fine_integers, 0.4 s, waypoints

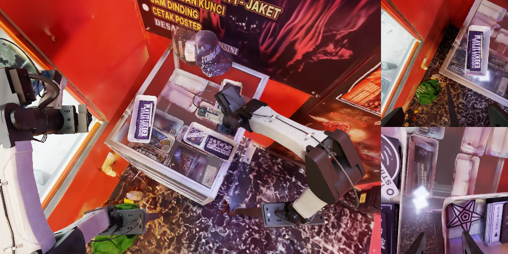R 335 -91 46, 27 16 -95, 92 -33 21, 42. L 272 349 294, 43 -2 -90, -2 -100 1, 92. Camera 26 38 847, 35 -1 -94, -5 -100 -1
33463,-9078,4577,24858,17991,4953,4200,27187,34941,29415,30508,-205,6931,9220

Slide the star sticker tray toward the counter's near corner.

33475,-9186,4066,24867,18005,4869,4202,27200,34937,29429,30503,-213,6945,9220
